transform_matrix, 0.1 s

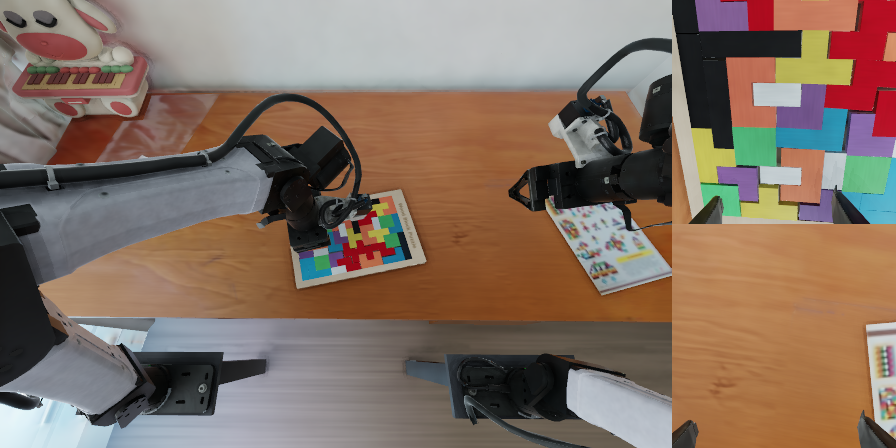R 308 -343 152, 44 9 -89, 17 -98 -1, 92. L 277 45 46, 12 -14 -98, -97 -21 -9, 60. Camera 53 -1 558, 42 1 -91, 1 -100 0
right matrix: 0.879 0.173 0.444 0.308 0.150 -0.985 0.087 -0.343 0.453 -0.010 -0.892 0.152; gripper: 0.092
left matrix: 0.194 -0.974 0.119 0.277 -0.968 -0.210 -0.139 0.045 0.160 -0.088 -0.983 0.046; gripper: 0.060

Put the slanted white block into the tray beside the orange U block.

right matrix: 0.880 0.174 0.443 0.308 0.150 -0.985 0.088 -0.343 0.451 -0.011 -0.892 0.152; gripper: 0.091
left matrix: 0.187 -0.978 0.092 0.270 -0.939 -0.205 -0.277 0.052 0.290 -0.035 -0.956 0.107; gripper: 0.092
